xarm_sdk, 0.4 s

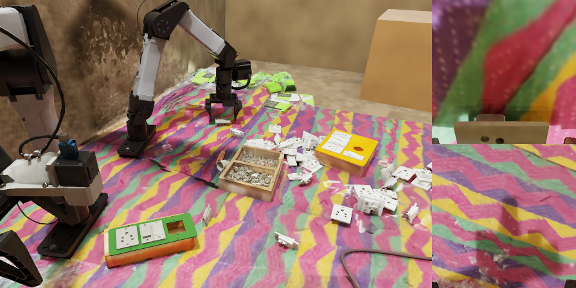R 176 -470 257, 44 3 -90, 8 -100 0, 88. L 263 393 26, -1 -1 -100, 98 18 -1, 87. Camera 404 -706 542, -13 86 -49, 99 15 0
right.set_servo_cartesian([175.6, -470.2, 256.8, 179.8, -25.9, 4.6])
right.set_gripper_position(815)
left.set_servo_cartesian([263.0, 392.7, 26.0, -179.4, 0.7, 100.3])
left.set_gripper_position(801)

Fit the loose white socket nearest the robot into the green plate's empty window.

right.set_servo_cartesian([180.0, -477.3, 272.1, 179.1, -29.0, 5.1])
right.set_gripper_position(822)
left.set_servo_cartesian([262.9, 392.9, 26.0, -179.3, 0.7, 100.3])
left.set_gripper_position(805)
